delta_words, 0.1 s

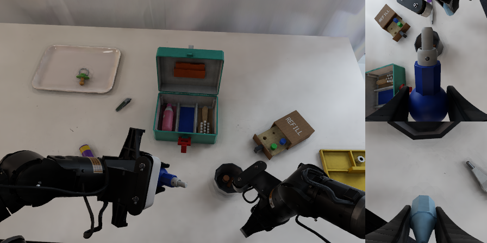R 189 631 117, 0 100 0, 83 0 56, 25. L -42 484 158, 66 71 23, -18 45 -87, 37. Camera 693, 0 87 50, 100 -1 0

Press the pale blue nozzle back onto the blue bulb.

R left 1 up 2 tipaway 0 close 25 L right 0 tipaway 0 close 37
